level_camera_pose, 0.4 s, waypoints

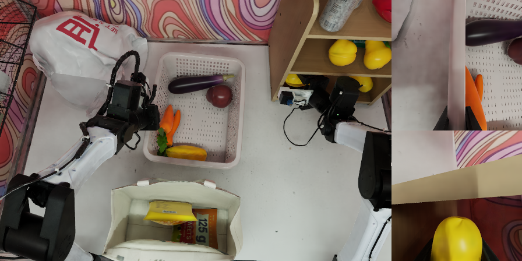R 316 836 529, -41 34 84, 11 -90 42, 42. L -116 813 398, 29 79 54, 96 -27 -12, 15. Camera 905, 1 92 39, 100 -1 0
R579709382459534584511410542042 L471703350529579554596473488015

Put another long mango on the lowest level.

R579710384460534585512410541055 L471703350529579554596473489009
